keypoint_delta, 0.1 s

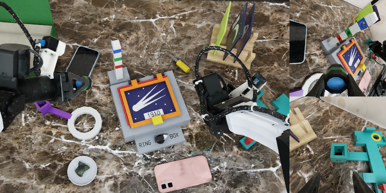R 312 795 343, 65 58 49, 62 -2 -79, 56. L -141 694 339, 66 61 45, 75 -58 -31, 36. Camera 850, 3 92 40, 100 -4 0

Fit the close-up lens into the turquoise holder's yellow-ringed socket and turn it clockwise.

R499500499515487497506488502 L545486483508455510569415496
